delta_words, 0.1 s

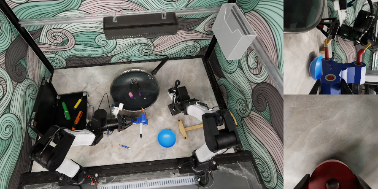R 183 937 470, -9 91 42, 92 -9 39, 60. L -63 839 345, 94 21 25, 23 -97 -6, 26. Camera 968, -2 86 52, 100 3 0

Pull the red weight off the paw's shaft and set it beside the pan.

R left 21 down 5 away 8 tipaway 3 ccw 3 tipleft 7 close 42 L away 1 tipaway 0 close 26
